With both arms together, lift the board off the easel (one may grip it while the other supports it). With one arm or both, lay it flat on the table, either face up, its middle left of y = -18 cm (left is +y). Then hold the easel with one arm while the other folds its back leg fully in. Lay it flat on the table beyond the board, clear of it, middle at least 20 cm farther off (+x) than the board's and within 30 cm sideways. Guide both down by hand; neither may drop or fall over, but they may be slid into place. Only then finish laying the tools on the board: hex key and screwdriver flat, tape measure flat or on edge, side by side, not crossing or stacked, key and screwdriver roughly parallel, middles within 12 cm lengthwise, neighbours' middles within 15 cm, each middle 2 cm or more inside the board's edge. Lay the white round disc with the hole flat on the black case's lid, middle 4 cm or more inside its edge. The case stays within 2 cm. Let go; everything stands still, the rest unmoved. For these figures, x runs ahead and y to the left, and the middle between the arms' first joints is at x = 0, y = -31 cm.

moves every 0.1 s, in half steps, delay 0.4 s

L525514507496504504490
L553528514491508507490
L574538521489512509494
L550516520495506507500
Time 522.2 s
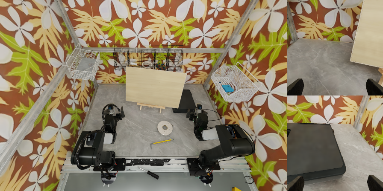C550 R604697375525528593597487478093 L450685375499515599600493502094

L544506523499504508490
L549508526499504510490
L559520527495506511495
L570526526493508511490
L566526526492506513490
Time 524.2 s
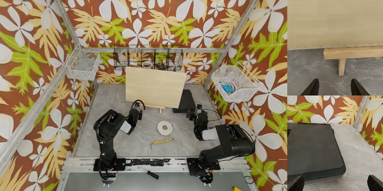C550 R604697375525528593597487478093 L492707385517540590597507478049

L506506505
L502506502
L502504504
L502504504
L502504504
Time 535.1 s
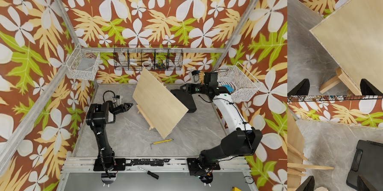C550 R570645388451558565587530539063 L477699391583515554542419459077

R460462423474486515500 L499492512475484469505
R454468424477486511500 L499492512476484467500
R446482429482488502500 L499490510478484467505
R443488435484490496500 L499490510479486469500
R454490446491494495500 L499492506485488476500
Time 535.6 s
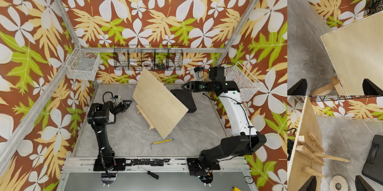C550 R566633377440559554580542543057 L476698395579511561530407478084

R469488456495500491500 L500492504486490478500
R480488464499504492500 L500496502490492483500
R481486470499504492500 L502498500492494485500
R485486474501504494500 L502500500493494487500
R489486477501504494500 L502500500493494489500
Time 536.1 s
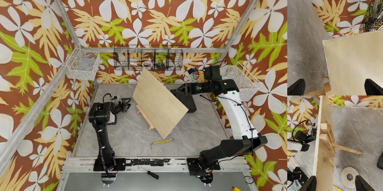C550 R555631367436563543576546546057 L475696397576505565513401492089

R490488479501502494500 L502500498495496491500
R490486479 L502502498495496493500
R490484479502502496500 L502502498497496494500
R492484481 L502504498497496494500
R498482482 L502504498
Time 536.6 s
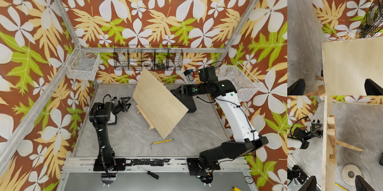C550 R550632364439567542578542546057 L475695398574502567505400498089

R502482486 L502504498
R504482486 L502504496
R502482486 L502504496
R502482486 L502504496
R502482486 L502506496
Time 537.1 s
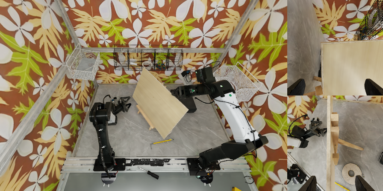C550 R548632362441569542579540546057 L474695398573501568501400501089

R501488492 L500506496
R500496496 L500504498
hold
R500504502
R500504502
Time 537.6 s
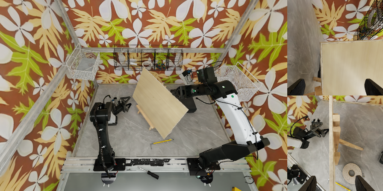C550 R549630361441568543579540546057 L475695398573501569500400500089

R500504502
R500504504
R500504502
R500502502
R500502502
R500502502
L513498514
L525494527
R479520508493494495500 L535494542
R460538514487488490500 L541496551
R449556520479484486490 L536502552
R451568523476486483490 L535506550
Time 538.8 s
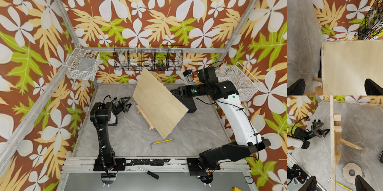C550 R549630360441568543579540546057 L476695398573501569500400501089

R468554514483490486487 L525502543496496502500
R481536506493494491492 L518496536
R494514497498496496485 L507484525
R498506498502498498489 L500474518
R500504498502498498464 L499474512
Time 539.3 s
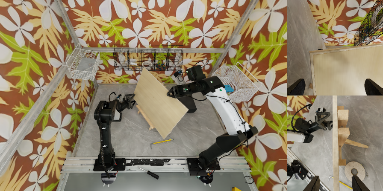C550 R540638364442575532578541547046 L485694406574500567500400500089

R500504498502498498470 L499468512
R500504498502498498488 L499462510508498501500
R500504498500500500493 L499458510510498501500
R500504498500500500493 L499456510510498501500
R500504498500500500493 L501456510510500501500
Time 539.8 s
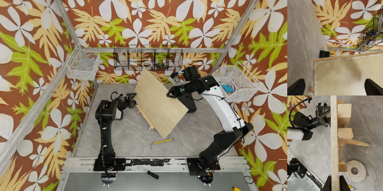C550 R539641365444577529579540547009 L486696408573504568501400505089

R500494500 L501448508510500501500
R502486500498500502493 L501448506506500501500
R502472502 L500452502
R504460504498498504493 L500440500
R498454502498498504493 L492430499508502499500
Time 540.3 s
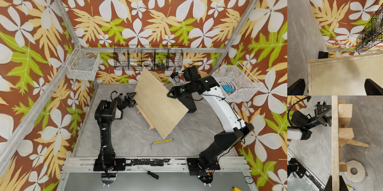C550 R539641365444577530579539548007 L486693409572503569501400503089

R492456499497498506493 L484428498510504497500
R476470499495500509493 L466440496510508497500
R462482498493502511493 L453448493510512497500
R446496496488510517493 L434456493508516497500
R436502493486514521493 L422460493510516497500
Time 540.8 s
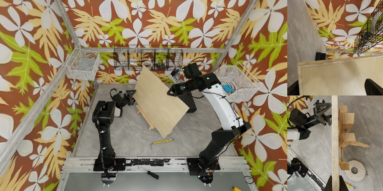C550 R539636365443577529578540548007 L486687410571505570502400506089

R435512487485520526493 L414466492510518497500
R438518479482524530493 L417472487512520497500
R464508482485520522493 L453474487514522500500
R473502487486520519493 L456482477512520499500
R479502490486518517493 L453492474510518499500
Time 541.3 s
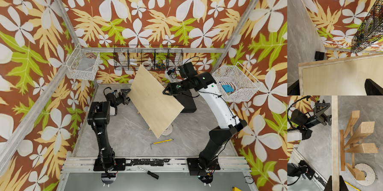C550 R530636365439574528576547545007 L473684409574506568501400507090

R481504490488516515493 L447498468508518499500
R491500495491514511493 L463498474508516499500
R498490500493512507493 L468494476508512499500
R506484501495512506493 L472492477508508501500
R508484501498510504493 L470492477506508501500
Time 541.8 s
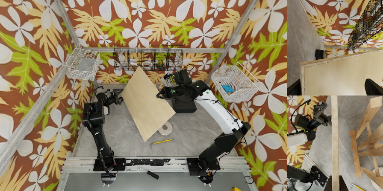C550 R521639361432567528573559535007 L460682407578503563500400505090

R508484501500510502493 L470494478504506500500
R512482503500510502493 L470494480
R513482506502512500493 L470494482
R513480508502512500493 L472492483
R513480508502512500493 L472492483
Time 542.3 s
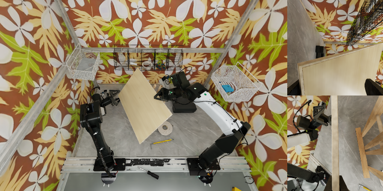C550 R518640360429565526570564532007 L455681403581502559500400503090

R515480510502512500493 L474492483
R515478510504512500493 L478492483
R515478510504512500493 L483490486
R517478512504512500493 L487490488
R517478512504512500493 L489488491
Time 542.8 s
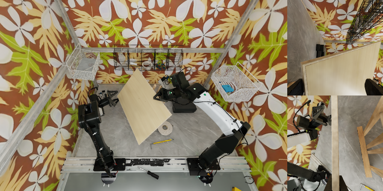C550 R517640359429565525570565531007 L451681401582502558500400502090

R517478512506512501493 L489488491
R517478512506510499493 L489488491
R515480512506508499493 L491490491
R499472506509500507493 L499498494
R474454499512488517493 L504512496494504497500
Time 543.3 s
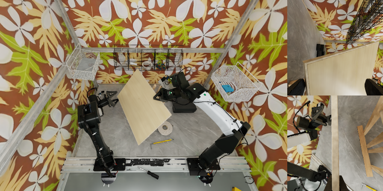C550 R517640359429565525570565529007 L450681400581502558500400503090

R464450496514484520493 L506518499493502495500
R462452494514484520493 L504516500494502495500
R466462496512486517493 L504516500494500497500
R476476497509488513493 L502516502
R486486498505492509493 L502518502
